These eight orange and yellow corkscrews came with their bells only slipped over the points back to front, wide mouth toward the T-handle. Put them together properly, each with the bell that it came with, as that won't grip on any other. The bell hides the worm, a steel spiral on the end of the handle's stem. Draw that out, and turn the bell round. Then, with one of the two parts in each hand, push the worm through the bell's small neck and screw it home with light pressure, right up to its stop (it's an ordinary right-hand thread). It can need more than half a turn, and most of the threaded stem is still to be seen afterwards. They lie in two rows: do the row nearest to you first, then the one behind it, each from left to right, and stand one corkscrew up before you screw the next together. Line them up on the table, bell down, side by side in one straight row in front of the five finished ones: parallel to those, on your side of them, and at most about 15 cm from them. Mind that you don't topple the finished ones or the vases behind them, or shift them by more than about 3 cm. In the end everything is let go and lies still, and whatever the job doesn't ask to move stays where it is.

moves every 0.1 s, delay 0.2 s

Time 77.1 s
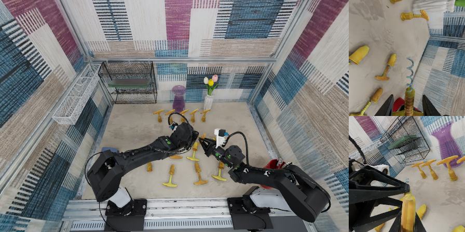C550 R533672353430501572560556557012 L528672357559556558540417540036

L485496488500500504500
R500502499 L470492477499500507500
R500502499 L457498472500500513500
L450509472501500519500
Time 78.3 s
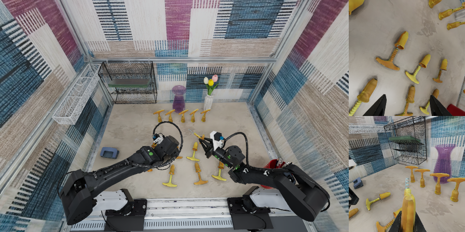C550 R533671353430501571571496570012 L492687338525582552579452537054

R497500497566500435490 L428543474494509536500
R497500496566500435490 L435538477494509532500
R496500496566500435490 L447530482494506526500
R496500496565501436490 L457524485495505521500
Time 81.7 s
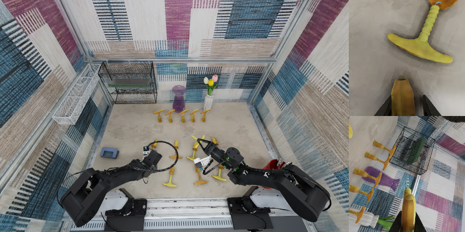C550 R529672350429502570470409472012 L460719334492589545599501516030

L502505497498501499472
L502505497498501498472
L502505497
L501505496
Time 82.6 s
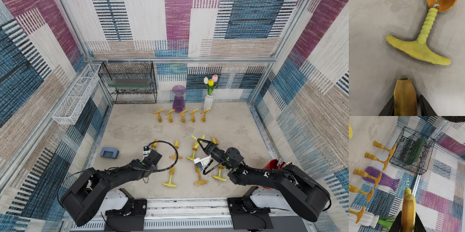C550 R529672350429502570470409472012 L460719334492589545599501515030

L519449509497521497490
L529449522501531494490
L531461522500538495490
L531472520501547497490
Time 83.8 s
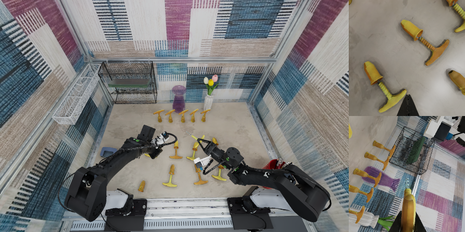C550 R529672350429502570470409472012 L480695351541585533549510413000

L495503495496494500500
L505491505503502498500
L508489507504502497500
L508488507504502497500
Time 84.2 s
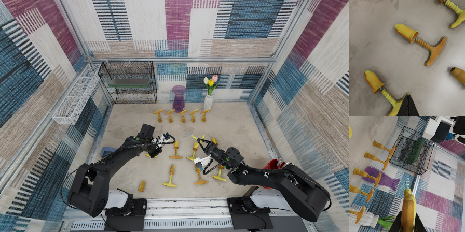C550 R529672350429502570470409472012 L478698350538587531550509414000

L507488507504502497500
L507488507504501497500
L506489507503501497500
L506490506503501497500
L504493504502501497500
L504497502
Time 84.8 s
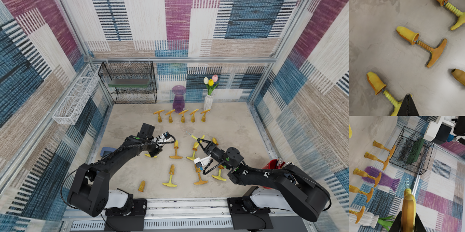C550 R529672350429502570470409472012 L479696351539586533550510414000

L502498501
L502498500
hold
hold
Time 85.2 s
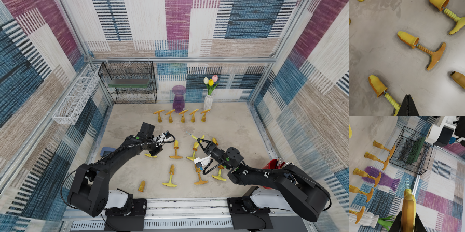C550 R529672350429502570470409472012 L480695351541585533549510414000

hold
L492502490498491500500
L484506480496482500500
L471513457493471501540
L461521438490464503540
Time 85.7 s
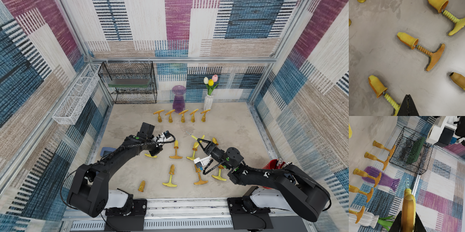C550 R529672350429502570470409472012 L479694350541584535553509416000

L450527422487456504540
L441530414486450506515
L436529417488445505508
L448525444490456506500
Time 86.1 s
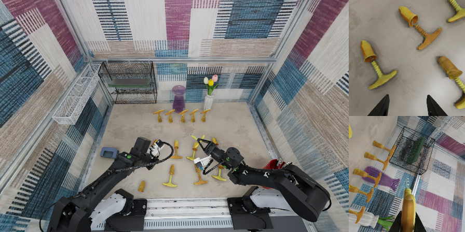C550 R529672350429502570470409472012 L469696329530585542577504436054

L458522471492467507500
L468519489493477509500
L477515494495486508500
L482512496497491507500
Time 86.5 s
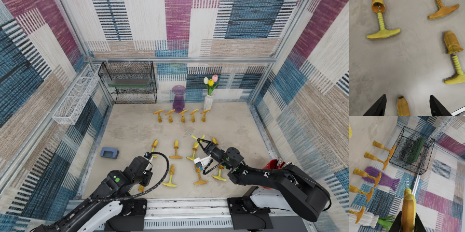C550 R529672350429502570470409472012 L461699317519588544592500461054

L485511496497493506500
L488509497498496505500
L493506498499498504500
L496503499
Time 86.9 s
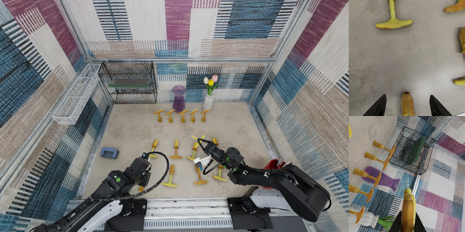C550 R529672350429502570470409472012 L457702316512589543595503468054

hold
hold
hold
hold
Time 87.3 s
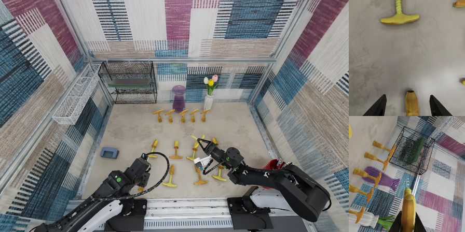C550 R529672350429502570470409472012 L456702316509590543595505469054

L503513491493496496500
L504527482485490493500
L501536478483490495500
L499537479485491497500
L501528487492494497500
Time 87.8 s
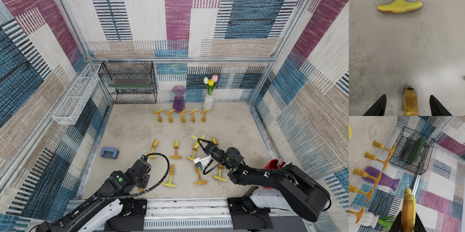C550 R529672350429502570470409472012 L455708312507593536596503473054

L504521492496496496500
L506514496499498496500
L505511496499500496500
L505506498499500497460
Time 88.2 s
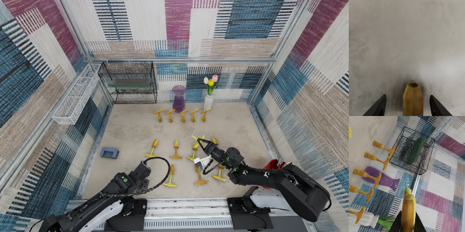C550 R529672350429502570470409472012 L453719307503596526598502480054

L505504499500500497460
L503503498499501498464
L502503497499501498473
L502503497499501498473
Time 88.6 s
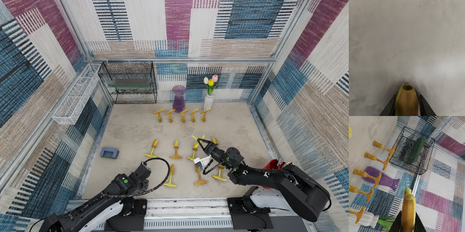C550 R529672350429502570470409472012 L453720307505596527598501480028

L503503497499501499473
L502504497
L502503497
L502503497
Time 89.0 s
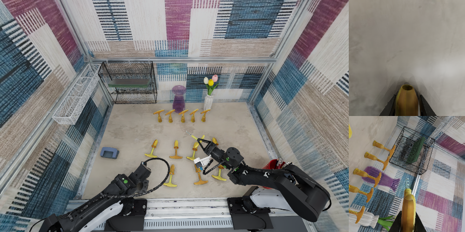C550 R529672350429502570470409472012 L454719307505596527598500480028

L502503497
L504492502497505499490
L507480507496510500490
L518460525500518497490
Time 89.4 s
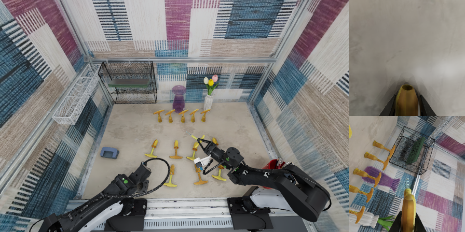C550 R529672350429502570470409472012 L454719307505596527598501479028

L530443544506524494490
L539445552511534492490
L542455550514543492490
L546462551519552493490
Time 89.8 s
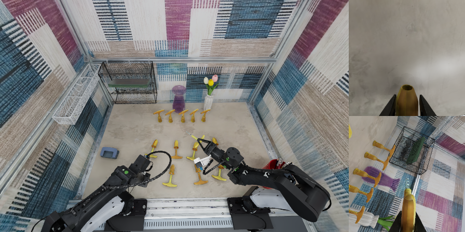C550 R529672350429502570470409472012 L459706317511596528594499465028

L550460556525558493490
L556453565533563494490
L560447570540565494490
L561444572546565496490
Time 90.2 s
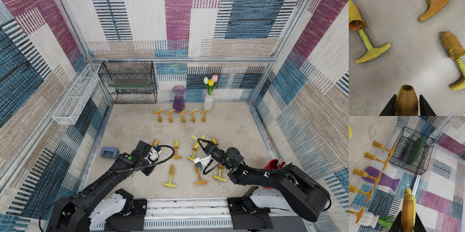C550 R529672350429502570470409472012 L470700331528591529567503426028

L561443572550564497490
L558444569553560500490
L555445567554557501490
L550448560552550501490
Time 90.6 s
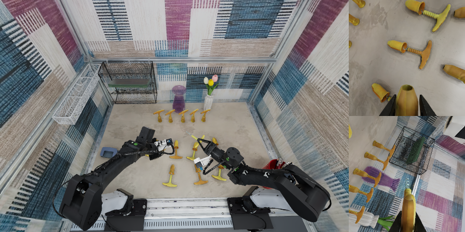C550 R529672350429502570470409472012 L486690351550578537516534407028

L546451555549544501490
L540457543542534501490
L537462535536526500490
L533469518526518499490
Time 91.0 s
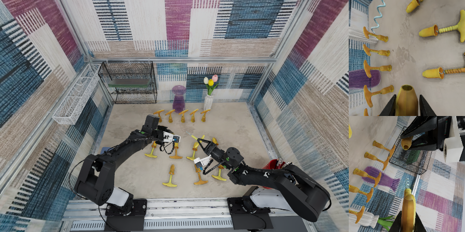C550 R529672350429502570470409472012 L498682367565564541478568430028

L531475505517513497490
L527479497511510497490
L520481498508507496490
L512483501506505497490
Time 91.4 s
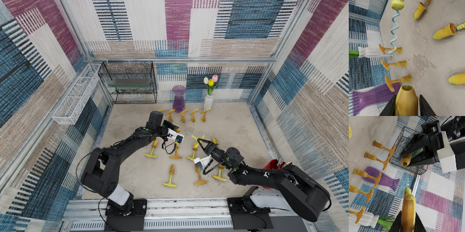C550 R529672350429502570470409472012 L506678369570558542469578445028

L509484503506503497490
L508484504506503497490
L508485504505503497490
L507485504505503497490
L507485504505503497490
L507485504505503497490
L506487503504502497490
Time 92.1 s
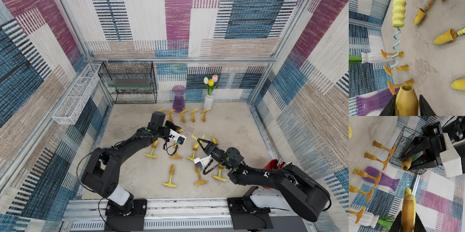C550 R529672350429502570470409472012 L507677369571557542468579448028

L505492500502502498490
L503497498
L501499498
hold
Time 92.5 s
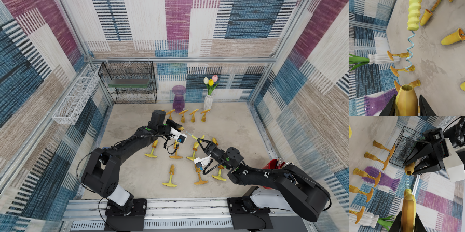C550 R529672350429502570470409472012 L509674370573554543469582451028

hold
hold
hold
L502500500499501499490
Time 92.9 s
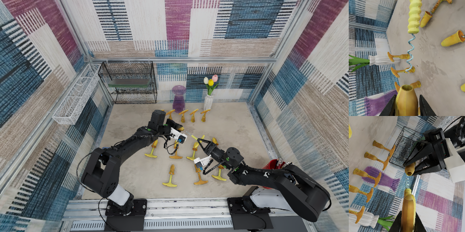C550 R529672350429502570470409472012 L509674369573553542469582451028

L505501501
L508501500499503499490
L510504498498504499490
L507505498498503500490
L504506498
L502505499
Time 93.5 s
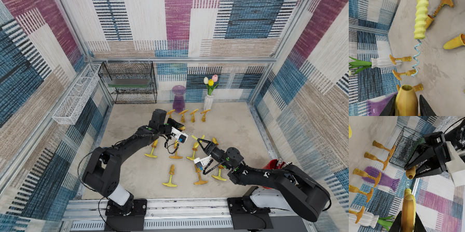C550 R529672350429502570470409472012 L511673369575552540469582452028

L501506500
L501506500
L501505500
L501505500
L500503499
L500502499
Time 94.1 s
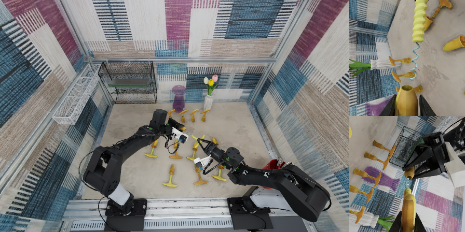C550 R529672350429502570470409472012 L512674369575552539468582452028

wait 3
L499502499
L499502499
L499502499
L499502499
L499503499
L499502499
L499502499
L499502499
L499502499
L499502499
L499502499
L499502499
hold
hold
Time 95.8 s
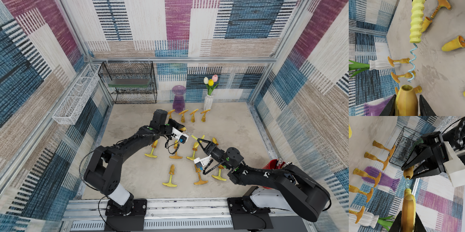C550 R529672350429502570470409472012 L512675369575553539468581452028

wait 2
L502499499
L505499497500501499490
L506499496
L508498495500502499490
L508497495501502499490
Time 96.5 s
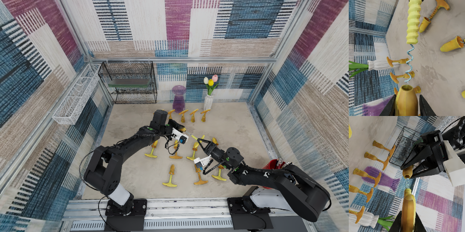C550 R529672350429502570470409472012 L512675368575553538467581451028

L508497495
L508497495501502499490
L509497494501503499490
L510497493500503499490
